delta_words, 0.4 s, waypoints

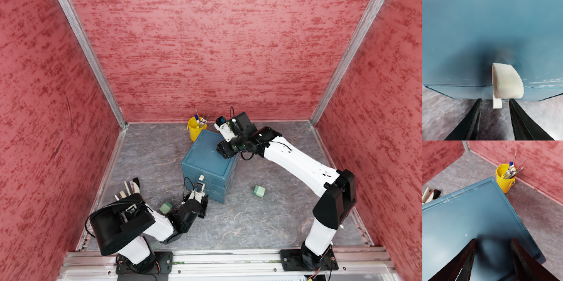R 51 645 514, -41 76 50, 77 -1 64, 54. L -44 835 387, 33 45 83, 93 -1 -37, 42. Camera 880, 0 76 65, 100 0 0

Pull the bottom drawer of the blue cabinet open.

R right 8 down 26 near 13 tipnear 4 tipright 3 open 1 L down 4 near 2 tipaway 0 close 5
